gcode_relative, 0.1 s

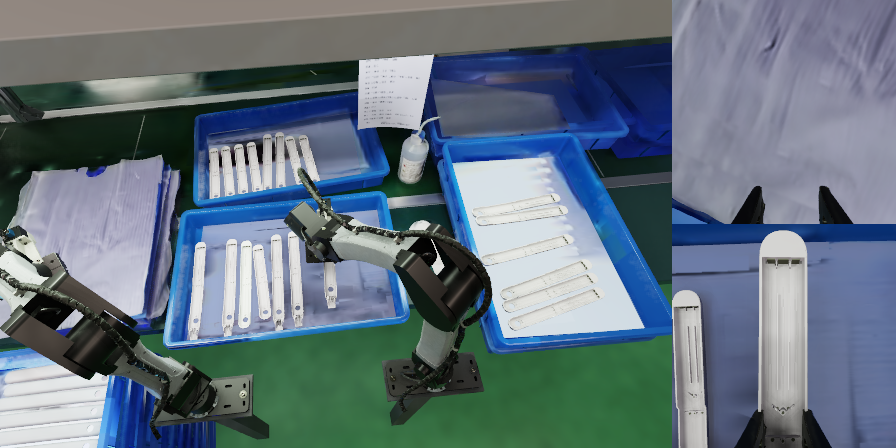R 310 -50 91, 47 -3 -88, -4 -100 2, 25. L 258 555 165, 43 21 -88, 46 -89 1, 36. Camera -170 -40 939, 54 -4 -84, -10 -100 -2

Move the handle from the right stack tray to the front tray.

T1 G91 G1 X-2.0 Y11.5 Z-5.4 A0.1 B0.0 C1.1 S14.4
T2 G91 G1 X0.0 Y0.0 Z0.0 A0.0 B0.0 C0.0 S34.8
